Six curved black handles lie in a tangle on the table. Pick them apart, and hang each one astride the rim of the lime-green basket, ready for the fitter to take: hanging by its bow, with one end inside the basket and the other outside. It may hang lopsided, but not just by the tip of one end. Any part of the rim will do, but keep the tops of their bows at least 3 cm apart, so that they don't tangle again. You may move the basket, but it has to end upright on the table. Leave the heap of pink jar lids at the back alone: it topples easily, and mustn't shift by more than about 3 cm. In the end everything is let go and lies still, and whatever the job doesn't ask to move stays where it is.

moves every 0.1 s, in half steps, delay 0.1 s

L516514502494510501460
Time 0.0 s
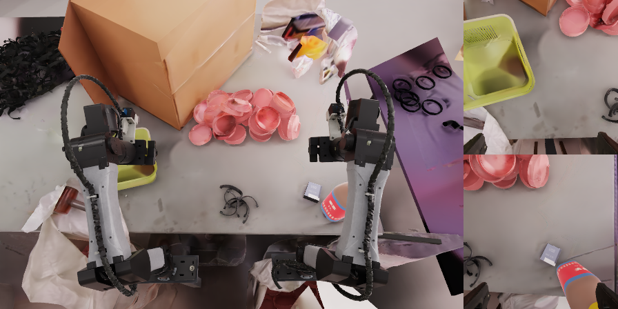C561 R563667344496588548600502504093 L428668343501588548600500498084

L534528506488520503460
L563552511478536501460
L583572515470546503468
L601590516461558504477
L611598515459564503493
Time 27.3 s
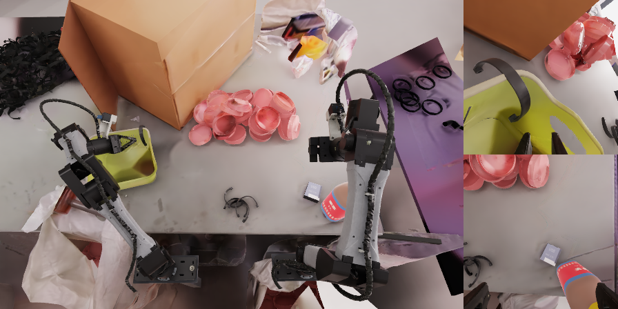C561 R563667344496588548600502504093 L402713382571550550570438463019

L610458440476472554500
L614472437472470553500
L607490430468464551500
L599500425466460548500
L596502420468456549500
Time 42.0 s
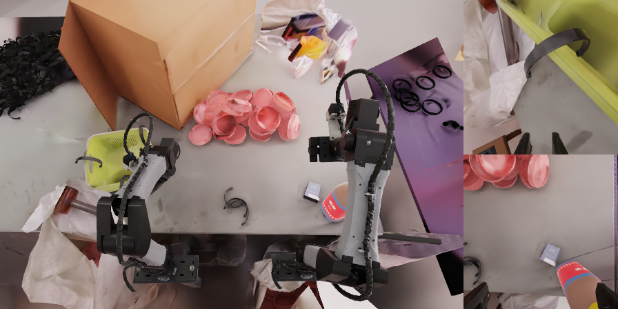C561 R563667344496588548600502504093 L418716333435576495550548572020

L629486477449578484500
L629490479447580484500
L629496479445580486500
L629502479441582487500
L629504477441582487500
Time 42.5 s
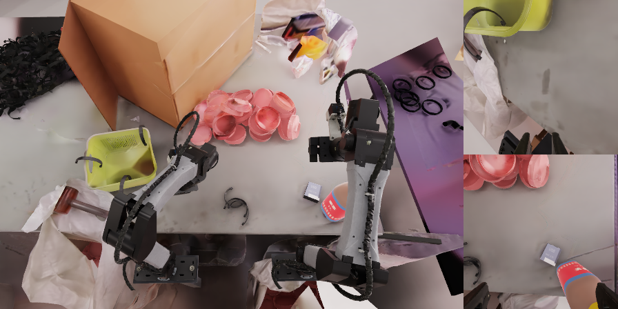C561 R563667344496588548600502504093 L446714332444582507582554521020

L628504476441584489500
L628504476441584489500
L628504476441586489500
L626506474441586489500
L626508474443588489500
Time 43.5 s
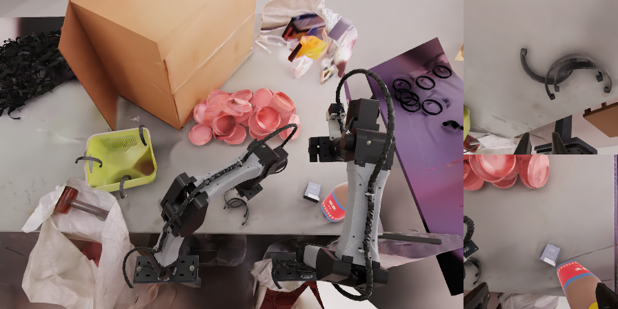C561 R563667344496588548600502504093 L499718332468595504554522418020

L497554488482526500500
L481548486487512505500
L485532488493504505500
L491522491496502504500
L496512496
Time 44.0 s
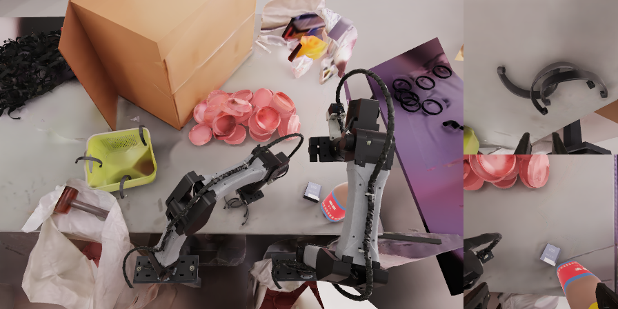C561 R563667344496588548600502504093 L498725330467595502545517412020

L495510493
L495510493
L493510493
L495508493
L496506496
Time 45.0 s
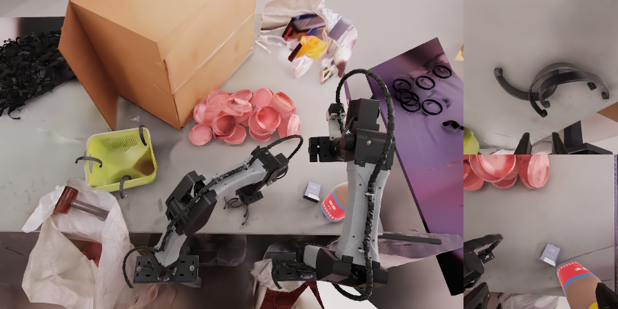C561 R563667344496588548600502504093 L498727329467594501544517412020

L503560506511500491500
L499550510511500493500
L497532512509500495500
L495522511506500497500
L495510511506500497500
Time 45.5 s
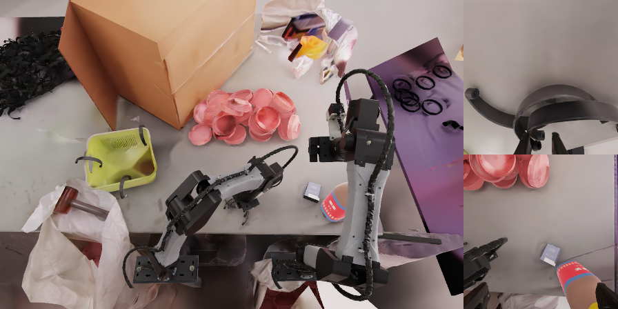C561 R563667344496588548600502504093 L495739327467594501544517412020

L493506509
L495500507506500501500
L497494508
L499492510506500501495
L499492508504500500495
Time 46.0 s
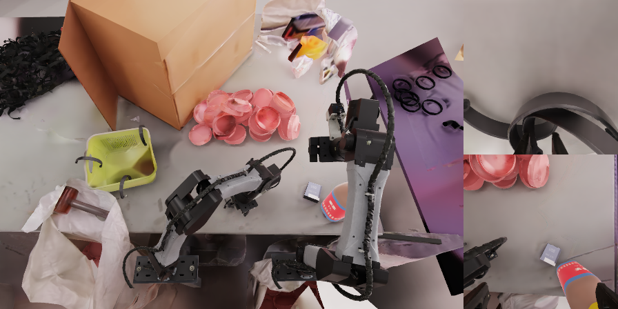C561 R563667344496588548600502504093 L494741327467594501545517412018

L499492508504500500494
L499490508504500498495
L499492508504500500495
L499492508504500498495
L501492506504500498495
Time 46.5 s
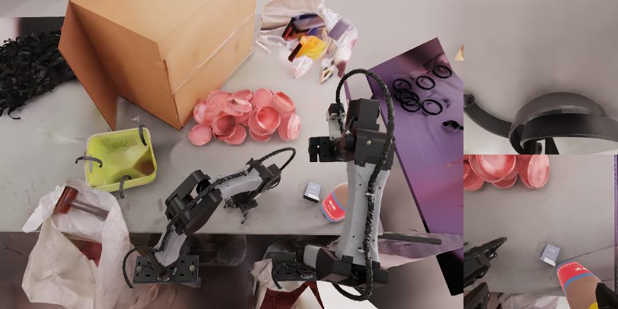C561 R563667344496588548600502504093 L494740328466594502544518412002

L502492504
L504492502
L504494502
L504494502
L496486496498500502500
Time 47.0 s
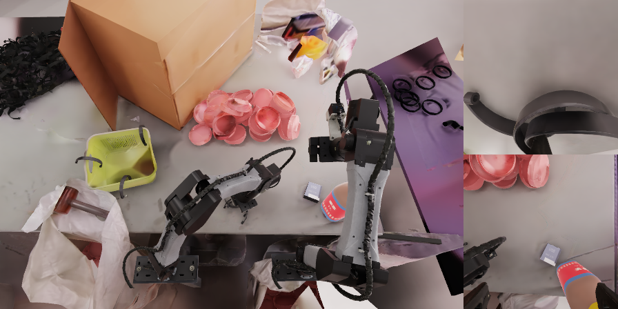C561 R563667344496588548600502504093 L494740328467594503544518412000

L491476491495500506500
L485454488495500507500
L483436486493500507500
L494420495498500502500
L506412503502500496500
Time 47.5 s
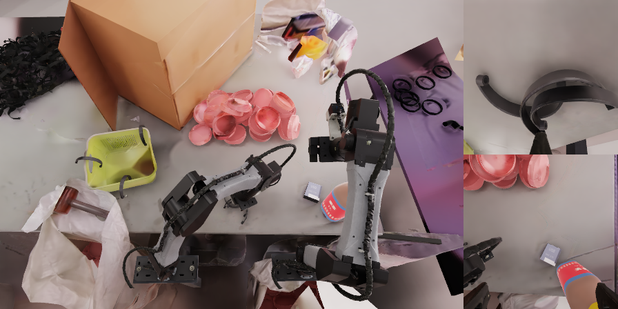C561 R563667344496588548600502504093 L494732328466594503544518412000

L504438502
L496468496
L489492491493500507500
L491502491493500507500
L495502493495500506500
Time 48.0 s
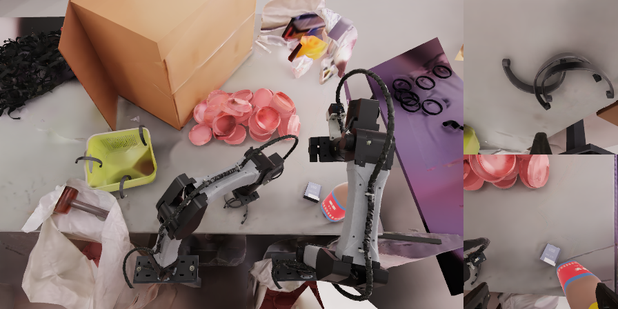C561 R563667344496588548600502504093 L495723329469595505545519413000

L496504496496500504500
L498504498
L498506498
L500506498
L498508498
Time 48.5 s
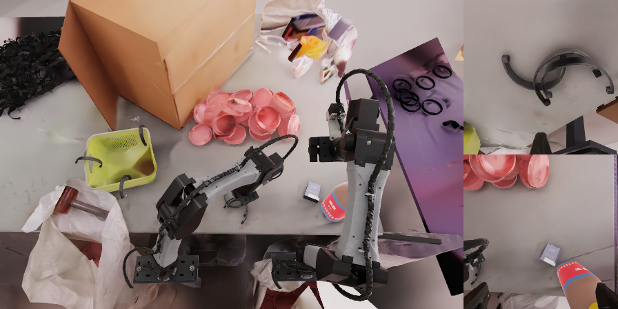C561 R563667344496588548600502504093 L494723329468595504545519413000

L500508498
L500506498
hold
hold
hold
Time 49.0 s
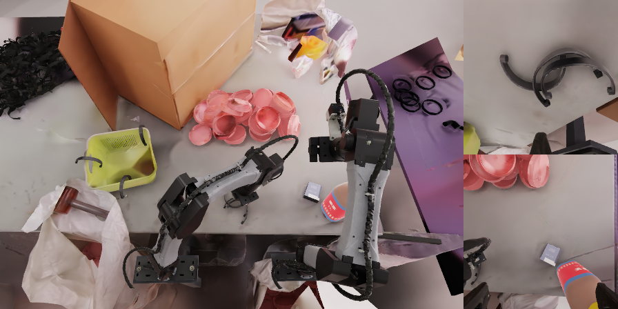C561 R563667344496588548600502504093 L494724329467594503545519412000

L512518503491516491515
L523532509482532482515
L522544515480536480510
L517552514482534482500
L507554511489520489500
L503552506497508492500
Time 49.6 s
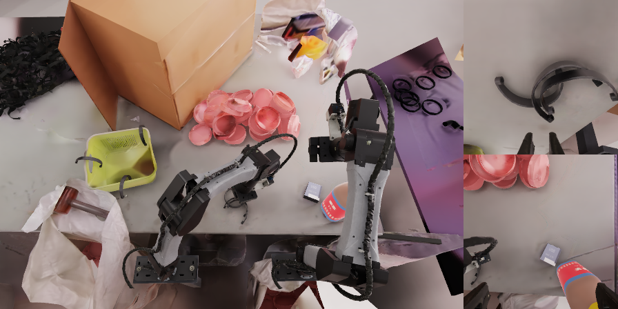C561 R563667344496588548600502504093 L495730331475597499531507405015

L498556504501502494500
L494560501
L494554499500500498500
L494544497
L498532498500500498500
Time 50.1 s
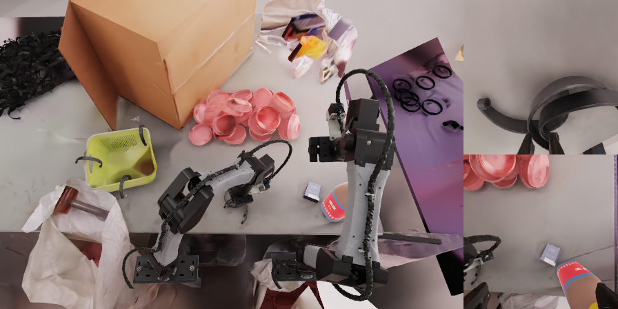C561 R563667344496588548600502504093 L493739331475597498531506405015

L496524498500500500500
L500516500
L500516498
L500512498498500500495
L500508500498500500495
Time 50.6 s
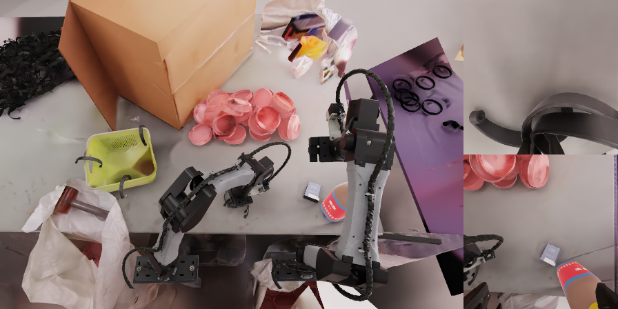C561 R563667344496588548600502504093 L493741331475597498531506405014

L500506500500500500495
L500506500500500498495
L502504498500500498495
L500504498
L500504498
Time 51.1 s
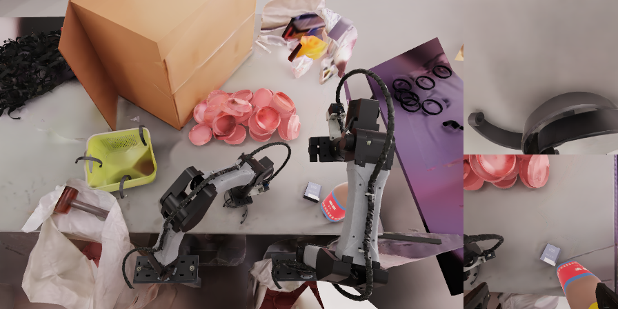C561 R563667344496588548600502504093 L493741331474597497531506405004

L500504498
L500504498500500500507
L498492486498500502500
L493482473496500504500
L487458472493500507500
L483436470493500509500
L498410486500500502500
L518388504507500493500
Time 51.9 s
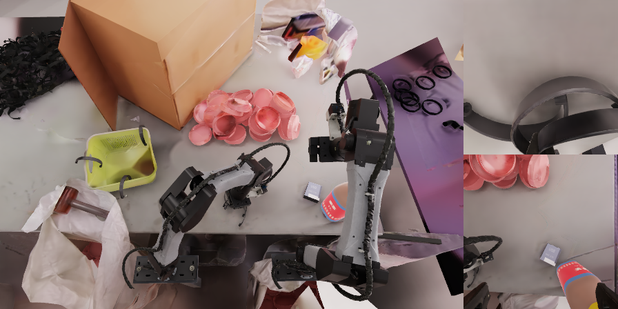C561 R563667344496588548600502504093 L491737328472596494531503405004

L519404508509500491500
L510434499507500495500
L497464490
L497474490
L499474490
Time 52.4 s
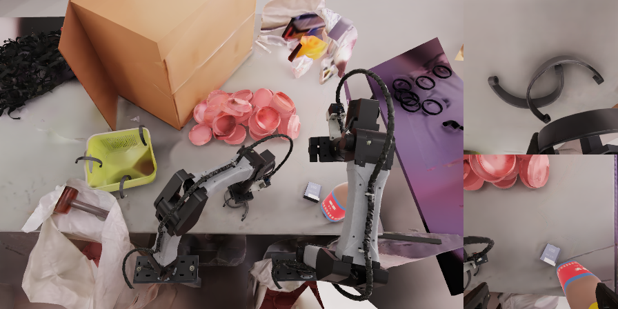C561 R563667344496588548600502504093 L493730330475597497531505405004

L501474492
L503476494
L504480500
L504486502
L502494502
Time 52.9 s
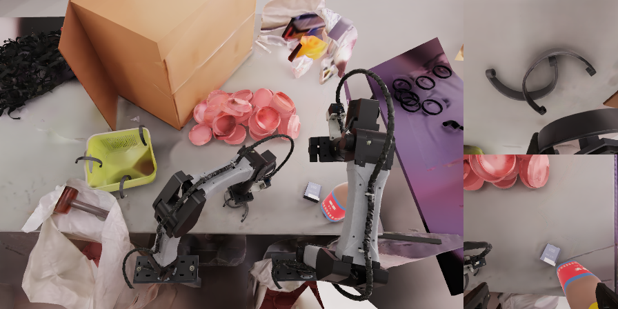C561 R563667344496588548600502504093 L493726329475597497531505405004

hold
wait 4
L486494519509496495500
L472486537517492490500
L439470555528486485500
L409458572536480484500
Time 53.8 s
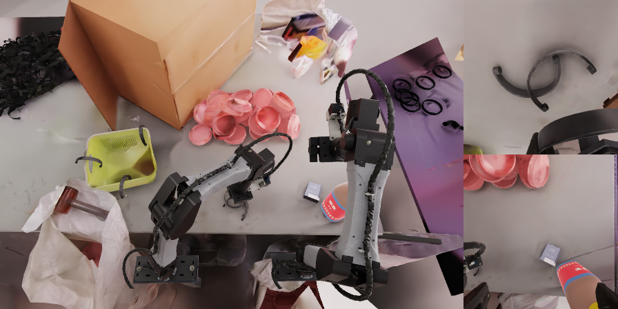C561 R563667344496588548600502504093 L488723332481598503537510408004

L386452584542476481500
L379448589547474479500
L375450590547474479500
L376452595549474479500
L374456596549476479500
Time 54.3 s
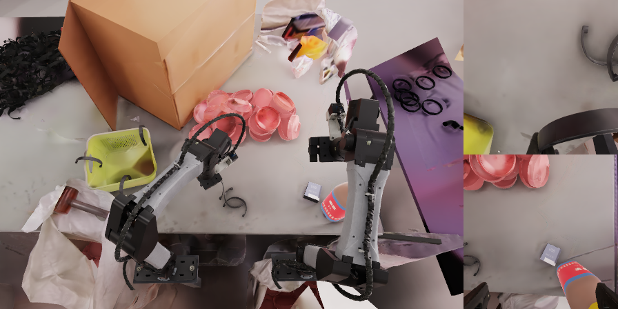C561 R563667344496588548600502504093 L461710347491596527560527425004

L376456599551476478500
L376458601553476476500
L378458603555476474500
L373464604557476476500
L369466608559476477500
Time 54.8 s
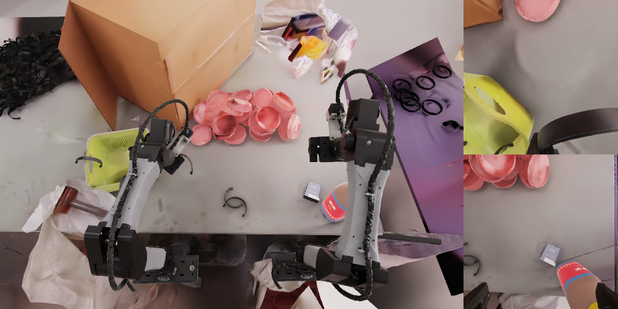C561 R563667344496588548600502504093 L435703361493587550579535450004

L374482600559478481500
L379494593556478484500
L401526575546482487500
L415548559537484490500
L439562539525490493500
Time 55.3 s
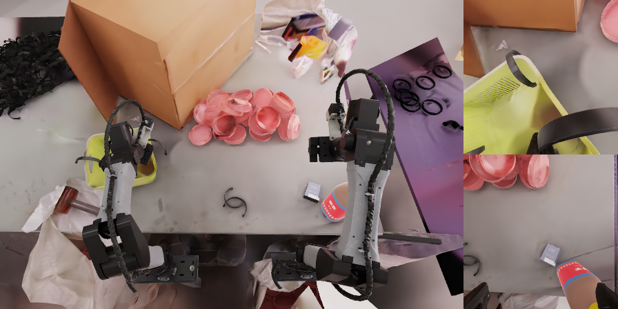C561 R563667344496588548600502504093 L411706371490573568591535476004

L455564525517496496500
L472552517510498497500
L481546508506500499500
L489528511
L489518511506502501500
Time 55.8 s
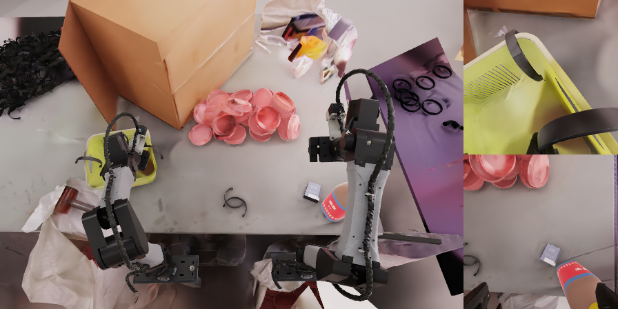C561 R563667344496588548600502504093 L407717371489572568592532480004

L490512513506502501500
L491510511
L491512511
L491512511
L491510509
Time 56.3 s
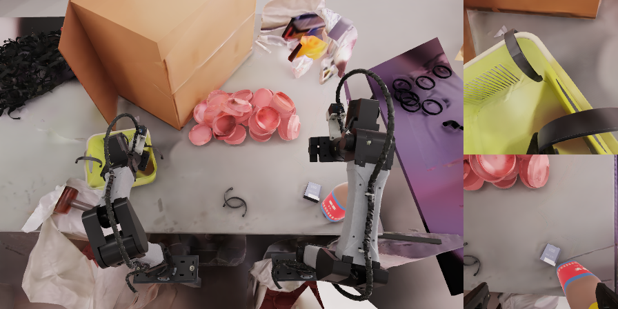C561 R563667344496588548600502504093 L406717372490572569593532480004

L495504506
L497498506
L500496504
hold
hold
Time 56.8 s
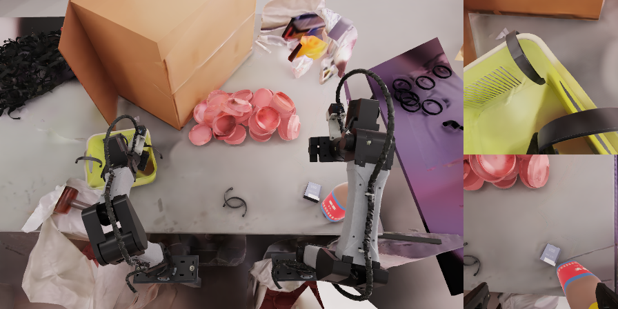C561 R563667344496588548600502504093 L405718373490570570592533480004

hold
hold
L500502498498498500516
L500502498498498500516
L500502498498498500510
hold
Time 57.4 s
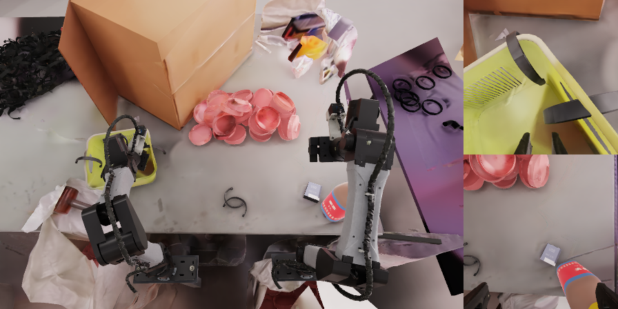C561 R563667344496588548600502504093 L405718373490570570592533480019

hold
hold
hold
hold
hold
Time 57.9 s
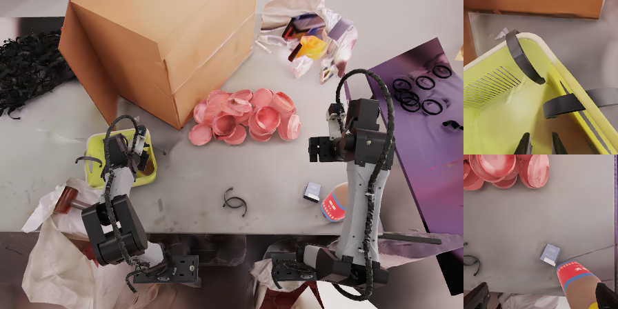C561 R563667344496588548600502504093 L405718373490571570592533480019

hold
hold
hold
L499492492496502498500
L500488482492502497500
L507472473490504499500
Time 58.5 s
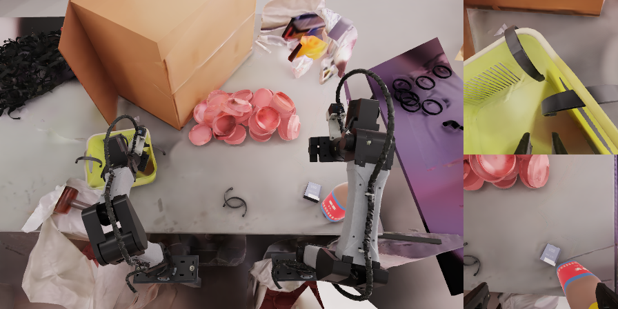C561 R563667344496588548600502504093 L406720371490574566593531480019

L514450469492504501500
L541442460489510505500
L566448449483514508500
L598464437475520511500
L615478427471522511500
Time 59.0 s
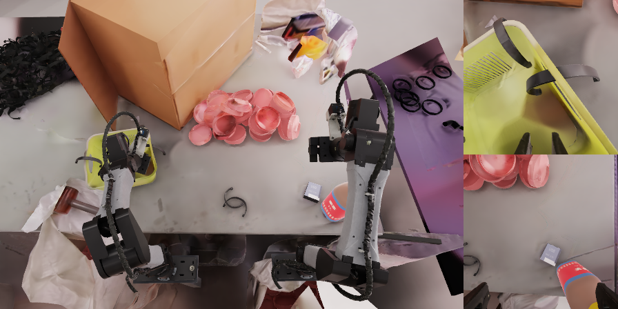C561 R563667344496588548600502504093 L414713364492579560591530472019

L622482419468522512500
L622482415468518512500
L624482418469518511500
L622482421471516511500
L621482423471516511500
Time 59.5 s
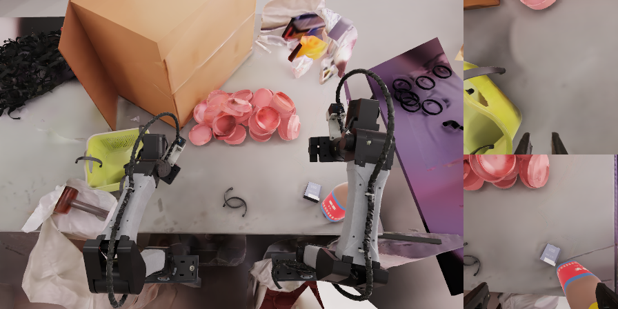C561 R563667344496588548600502504093 L443711350498589545581528448019

L623484424473518511500
L625492426471518509500
L625502428469518511500
L631510432471522509500
L636514439473524507500
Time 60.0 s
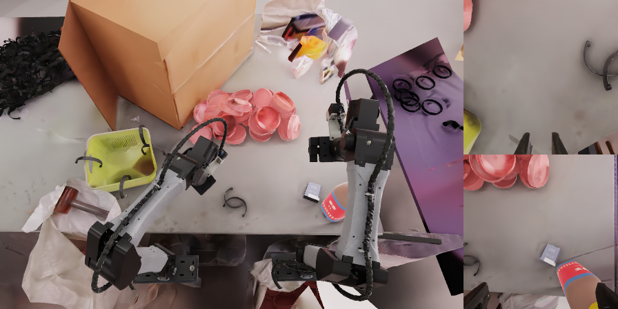C561 R563667344496588548600502504093 L474710337501596529566521428019

L616536455477526505500
L598556469480526502500
L554570484484520502500
L528572497488516501500
L506558497492512501500
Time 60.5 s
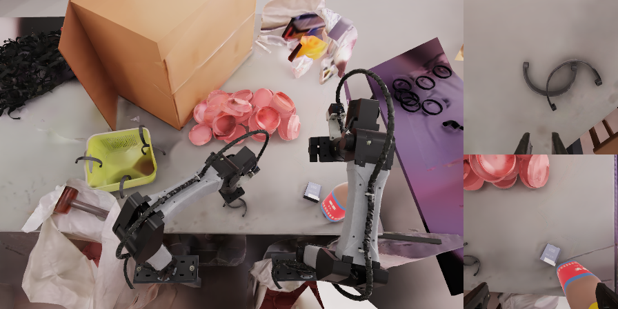C561 R563667344496588548600502504093 L491720332500598517554515417019

L493548489491506505500
L495528489494504503500
L497514494496504502500
L497508494496504502500
L495508491496504502500
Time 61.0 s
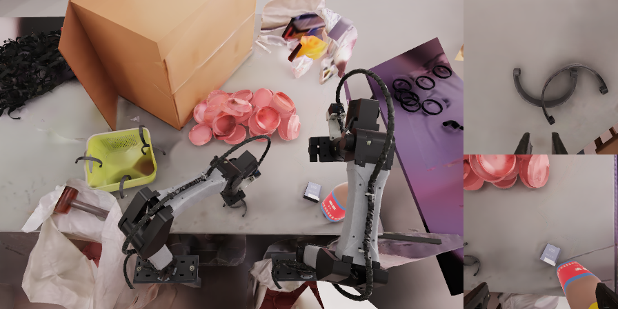C561 R563667344496588548600502504093 L491725332499599516552514416019

L495508491494504501500
L495508491494504501500
L495506491496504502500
L495506493
L495504493
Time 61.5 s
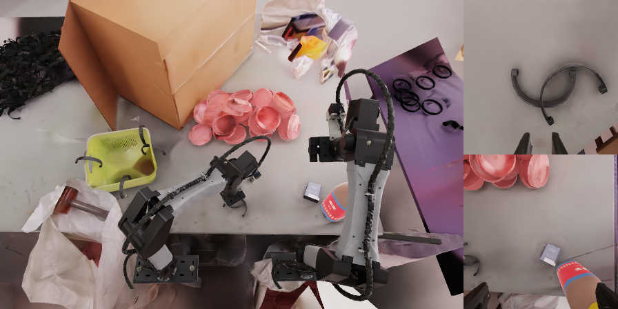C561 R563667344496588548600502504093 L490726331499599514551513415019

hold
hold
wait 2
L509524513500500496500
L515550524503502492500
L511566523503500494500
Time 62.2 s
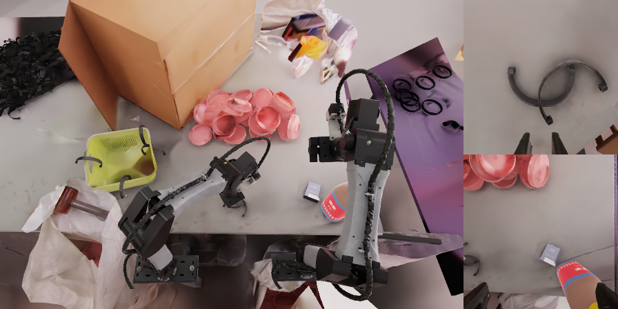C561 R563667344496588548600502504093 L490731331499599513550511414019

L508566519502500496500
L508546515502500496500
L509534513502500496500
L507522509
L504518504500500500500
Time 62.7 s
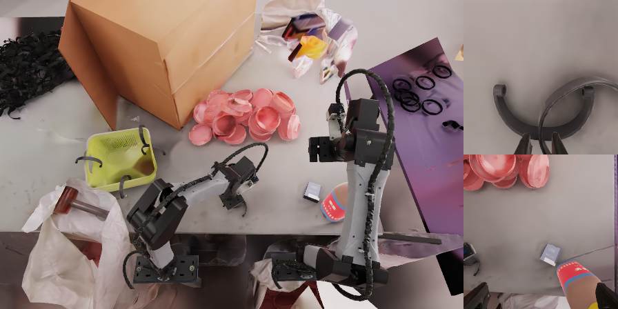C561 R563667344496588548600502504093 L489740332499599512551511414019

L504510502
L502508502
L504504502500500500495
L504502502502500500495
L502502502500500500494
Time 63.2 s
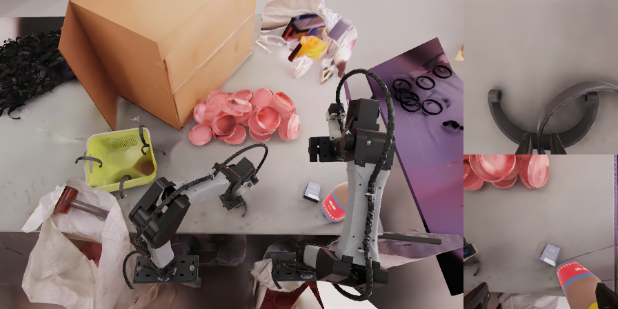C561 R563667344496588548600502504093 L489741332499599511551511414014

L502502502500500500495
L502502502500500500495
L502500502502500500495
L502498502502500498495
hold
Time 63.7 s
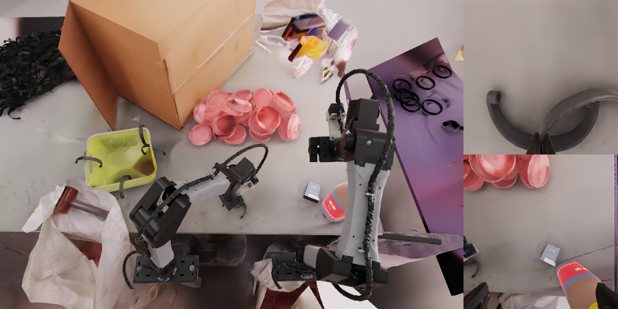C561 R563667344496588548600502504093 L489742332499599511551511414003

hold
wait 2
L493490493498500504507
L487480488495500506500
L486458484493500507500
L484438484493500507500
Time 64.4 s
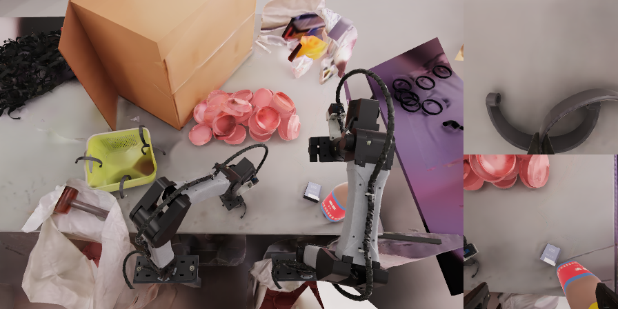C561 R563667344496588548600502504093 L488741331497599510550510414003

L500410500500500500500
L516392516509500491500
L514416516509500493500
L505448507504500496500
L496476496
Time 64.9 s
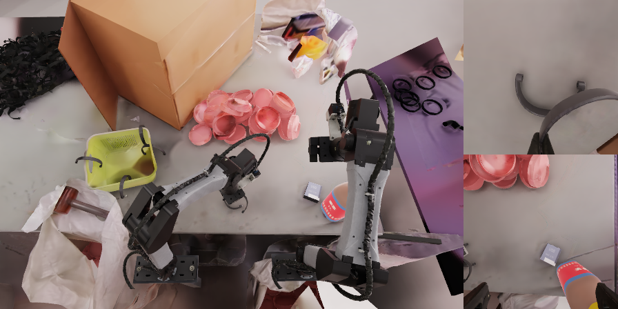C561 R563667344496588548600502504093 L490728334500599513551511415003

L496486496
L500486500
L502484502
L504484504
L504486504
